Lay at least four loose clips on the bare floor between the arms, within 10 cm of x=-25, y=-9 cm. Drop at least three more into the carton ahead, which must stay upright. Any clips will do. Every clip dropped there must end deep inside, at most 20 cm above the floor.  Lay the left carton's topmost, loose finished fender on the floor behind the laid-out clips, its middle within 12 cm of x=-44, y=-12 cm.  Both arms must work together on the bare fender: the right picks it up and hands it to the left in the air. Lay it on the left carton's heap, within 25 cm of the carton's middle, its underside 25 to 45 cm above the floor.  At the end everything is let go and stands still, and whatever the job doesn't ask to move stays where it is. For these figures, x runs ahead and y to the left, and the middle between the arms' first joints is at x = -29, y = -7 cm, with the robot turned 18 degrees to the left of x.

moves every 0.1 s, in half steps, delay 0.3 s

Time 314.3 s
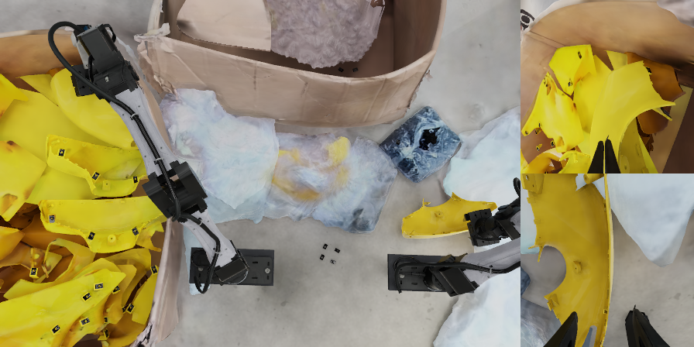C580 R657838266499600500521500402048 L388747347426566515565564540000

L498440483502514500500
L500396480507520506500
L516348475514528509500
L519348480518522512500
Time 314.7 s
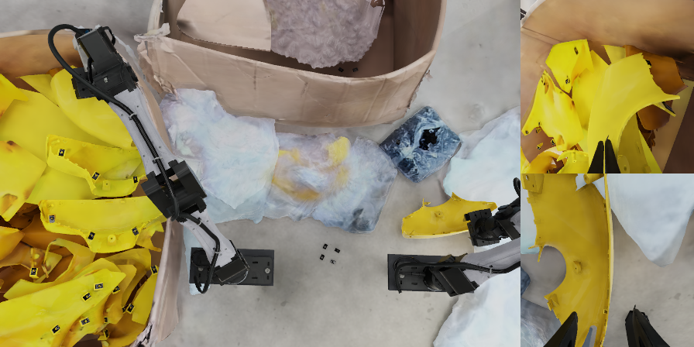C580 R657838266499600500521500402048 L387748346428568514568564536000

L528322476523526515500
L555330467520530513500
L545364473516524510500
L563360467518526510500
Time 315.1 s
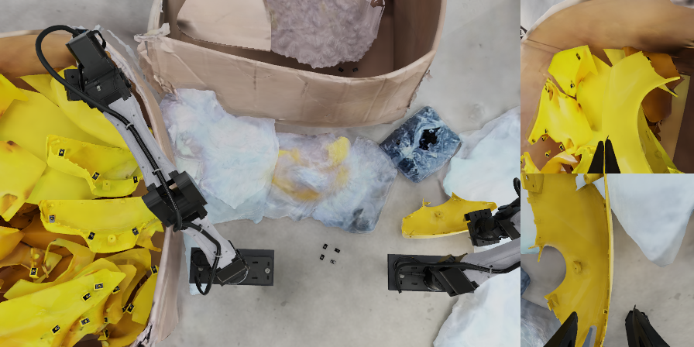C580 R657838266499600500521500402048 L389736342430568523572564529000

L573388465515526507500
L586404464511526505500
L590412465512526503500
L591422471512524503500
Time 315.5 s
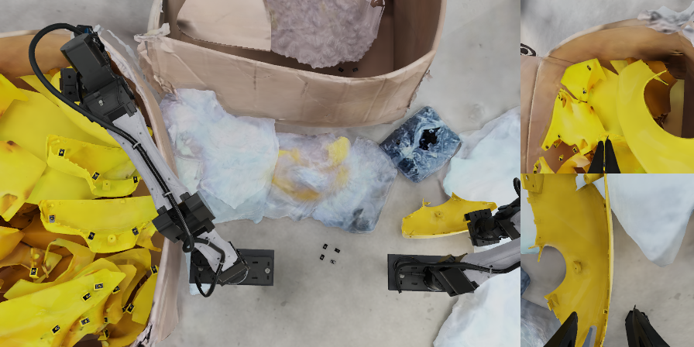C580 R657838266499600500521500402048 L396721337433565535574564523000

L583432476510522502500
L575440478510520502500
L562446479510516502500
L553452481510514502500
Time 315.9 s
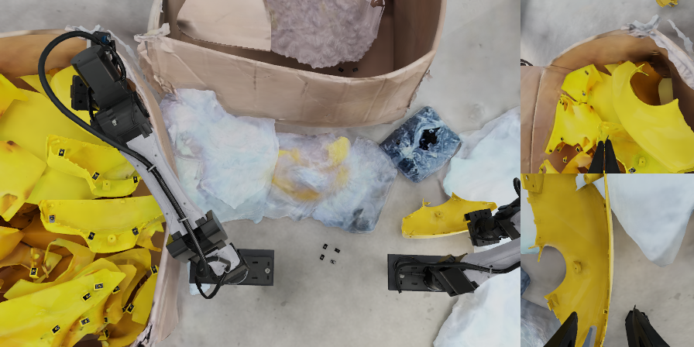C580 R657838266499600500521500402048 L408712332438565543576562516000

L540456486510510502500
L536458486509508504500
L534460485507508504500
L536458484509508504500
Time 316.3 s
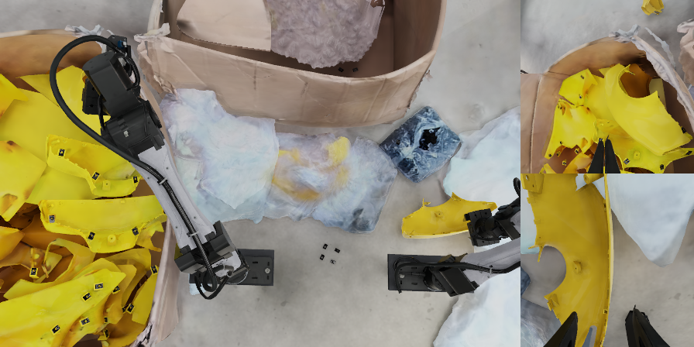C580 R657838266499600500521500402048 L414709330441566547578561512000

L534456485509508504500
L534454485509506504500
L534456485509506504500
L532454487511506505500
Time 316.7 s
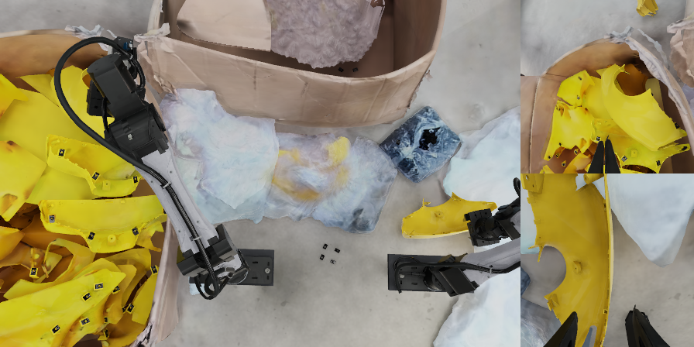C580 R657838266499600500521500402048 L417709330443566549579561510000

L526452485513504505500
L521456486511504505500
L519462488509504504500
L519466490509504504500
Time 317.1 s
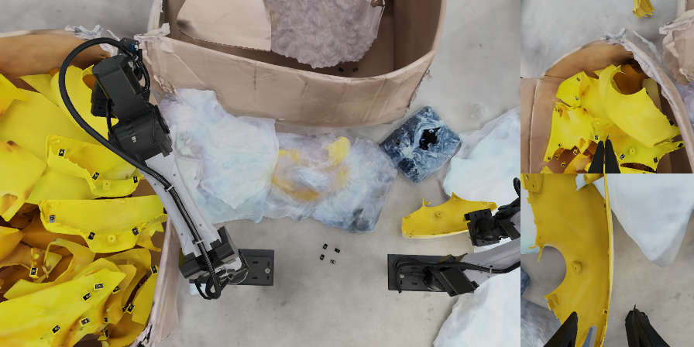C580 R657838266499600500521500402048 L419708329444566550579561508000

L517466489509504504500
L517466489509502504500
L514468491507502504500
L509478496505502503500
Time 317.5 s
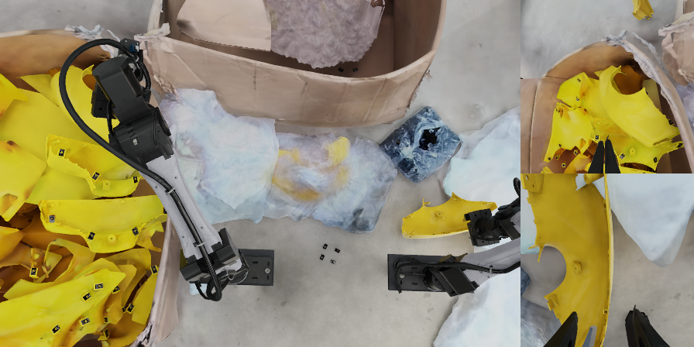C580 R657838266499600500521500402048 L420707328444566550579561508000

L502488500
L500494502
L500494502
L500494500
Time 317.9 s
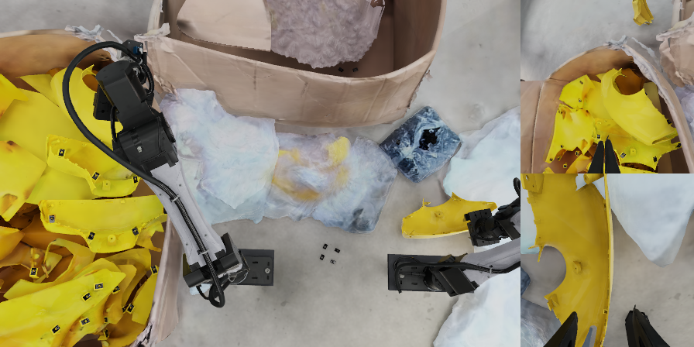C580 R657838266499600500521500402048 L422704327444564553578562509000

L500494500
L500494500
L500494500
L498494500
L498494500
L500496500
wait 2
L489518514498490500514
L480540526496480499509
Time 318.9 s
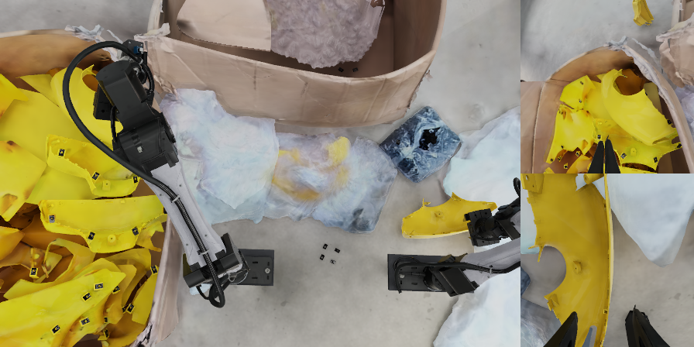C580 R657838266499600500521500402048 L422704327444563553578562509000

L469564538494470499516
L457590546489462495510
L453604545487456495506
L452602542487456495511
L450588538490456498511
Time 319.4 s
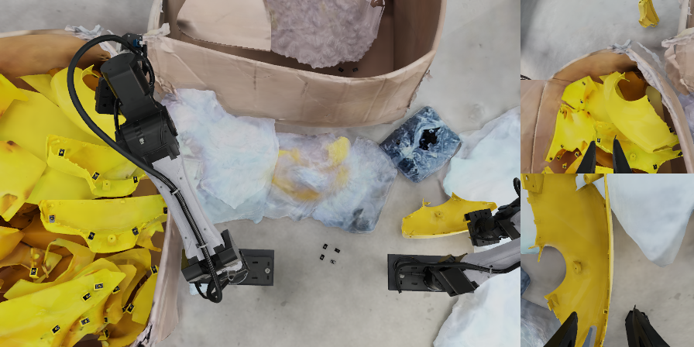C580 R657838266499600500521500402048 L420707333439563549577562516019

L449580534494458501506
L445580527494460501506
L444580522494466501506
L445574518494470501500
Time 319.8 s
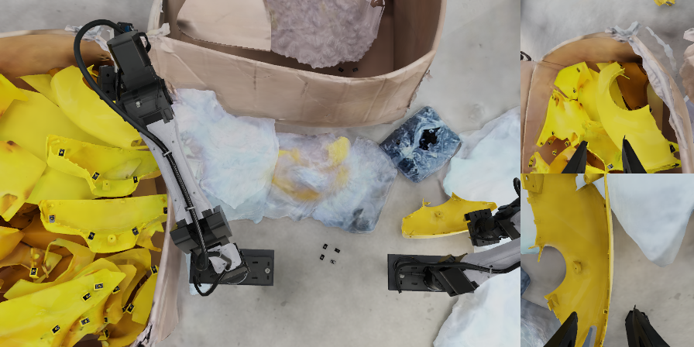C580 R657838266499600500521500402048 L413721340433566533574562526030

L454564512494476501500
L454552506496480501500
L453546500496482501500
L455542498496484501500
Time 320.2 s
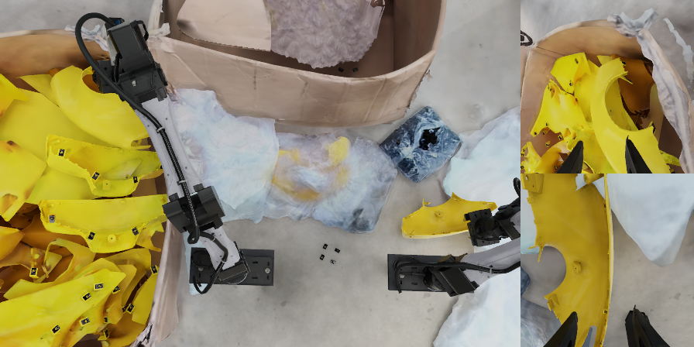C580 R657838266499600500521500402048 L408731345430567524571562532035

L460542497494486501500
L464542498494488501500
L466540496494490501500
L468540497494490501500
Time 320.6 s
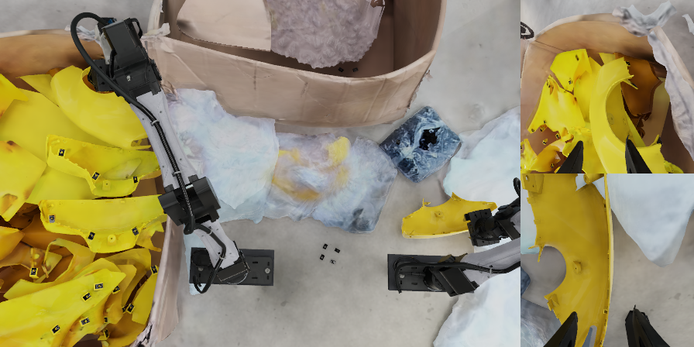C580 R657838266499600500521500402048 L404733346429567521569563535035

L468542495494490499500
L470544495492490498500
L474540496492492498500
L479534495494492499500
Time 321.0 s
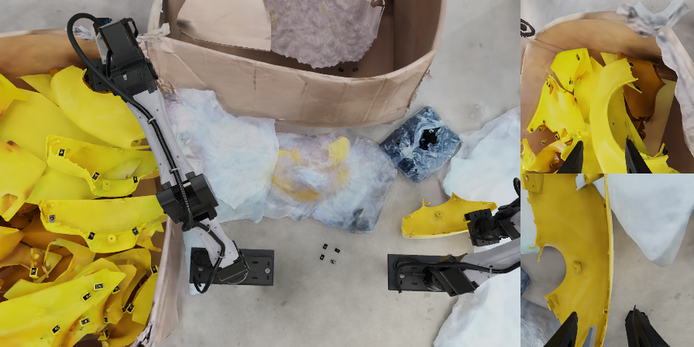C580 R657838266499600500521500402048 L402735347428567520568563537035

L481530494494492501500
L481530494494492501500
L481530494494492499500
L481530494494492499500
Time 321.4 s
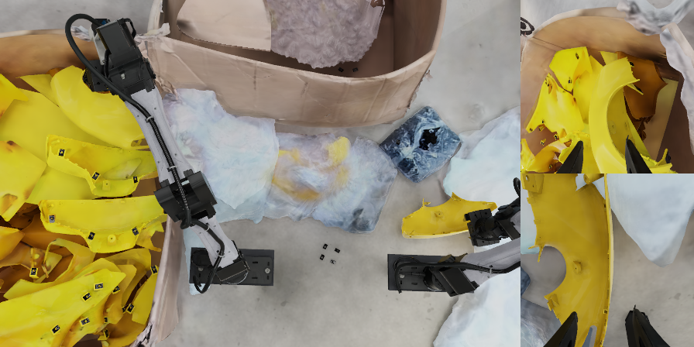C580 R657838266499600500521500402048 L401736347428567519568563537035

L485526495494494499500
L491516494
L497506495
hold
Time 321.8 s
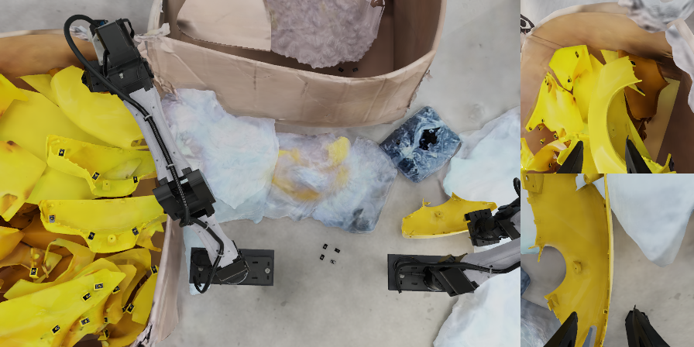C580 R657838266499600500521500402048 L399739347428567516568563538035

hold
hold
L488514497
L476526499500498500500
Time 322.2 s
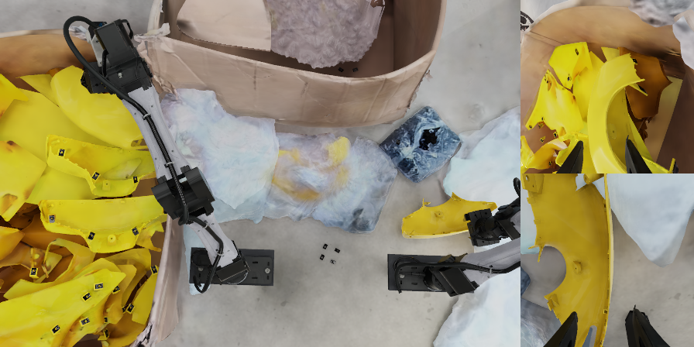C580 R657838266499600500521500402048 L398740346428567516567564538035

L480528500
L482538500494502499500
L485542505494504499500
L485544505493504496500
L489542502491504496500
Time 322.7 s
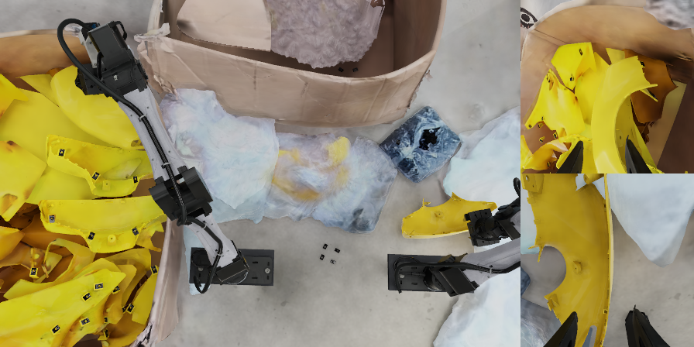C580 R657838266499600500521500402048 L394740346426565516565563542035

L491536504493504496500
L492532506495506497500
L490536506495506497500
L490538506493506494500
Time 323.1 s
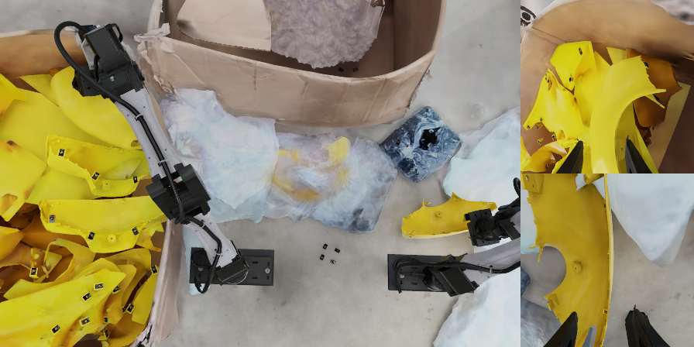C580 R657838266499600500521500402048 L392743346426565515564564542035

L491542504491506494500
L491544504491504494500
L491542504491504494500
L493542503493504494500
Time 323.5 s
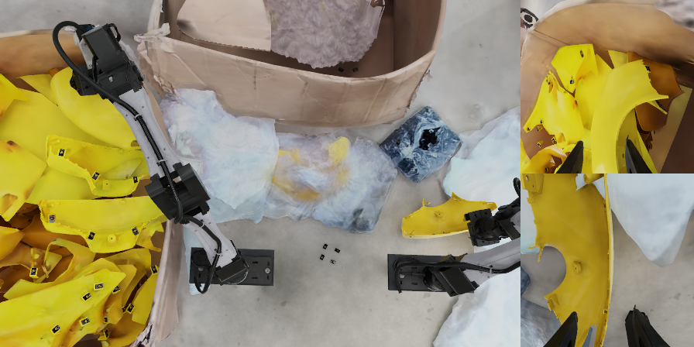C580 R657838266499600500521500402048 L390743347425564516564564542035

L493542503493504494500
L496536501493504494500
L503526505495506495500
L505520505495506495500
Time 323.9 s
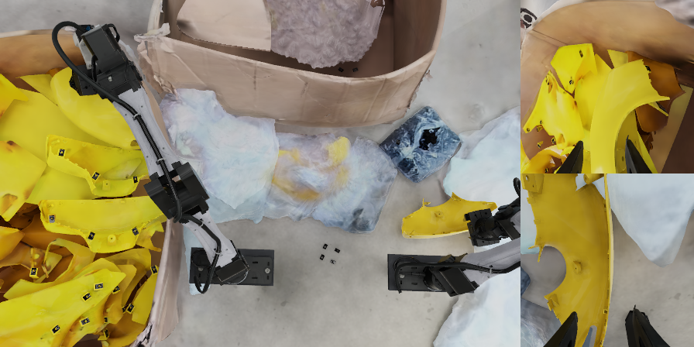C580 R657838266499600500521500402048 L389745347425565515564565542035

L505512503497504497500
L504510501
L502510500
L502508500
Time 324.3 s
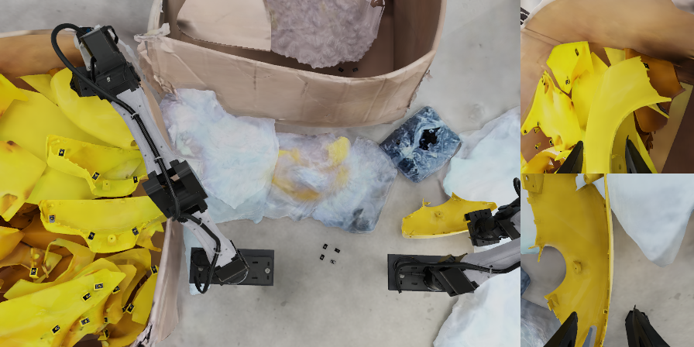C580 R657838266499600500521500402048 L389747347426566515566564540035

L502508498
L502508498
L502506498
L502506498
L500506498
L498508502495496495492
L495510505494492492492
L488508508495492495500
L482506506500490498500
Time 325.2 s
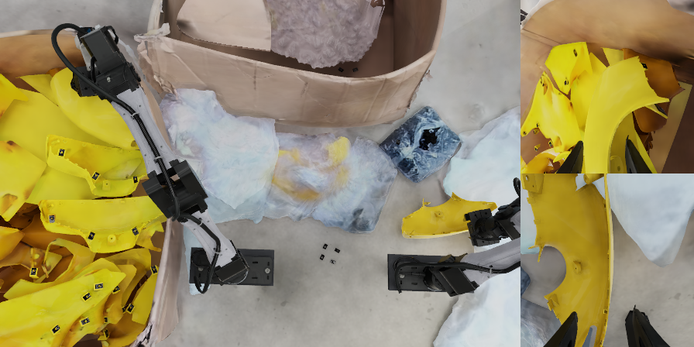C580 R657838266499600500521500402048 L389748347427567515567564538032

L485502503502492500500
L486498499504492501500
L488494497503494503500
L489492495503494503500
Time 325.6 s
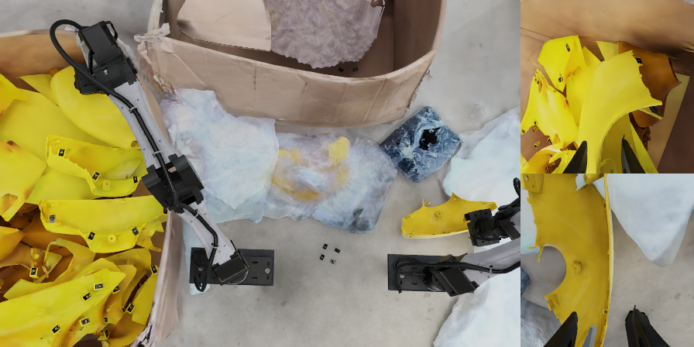C580 R657838266499600500521500402048 L389751349430571510569563536028

L489492495503494503472
L489492495503494503472
L492494498504496501485
L494496501506496499486
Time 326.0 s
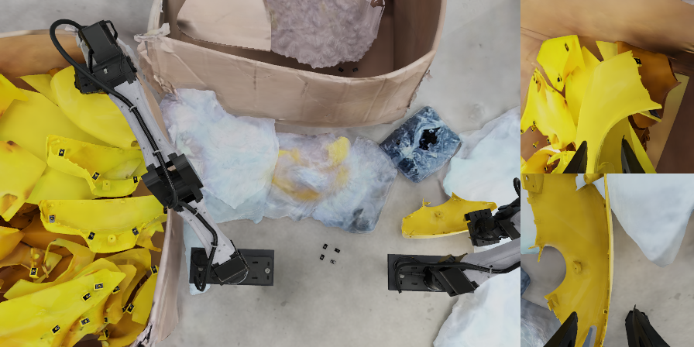C580 R657838266499600500521500402048 L388751348429570509568564536016

L495496503506496499486
L495496503506496499490
L495496503506496499490
L497496503506498499490
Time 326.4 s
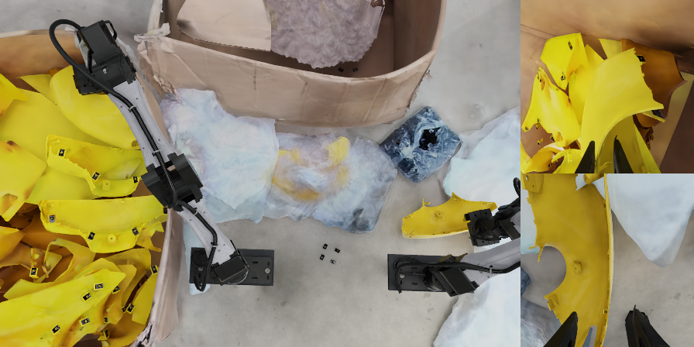C580 R657838266499600500521500402048 L388751348429570508567565536014

L497496503506498499490
hold
L497498503
L497498503
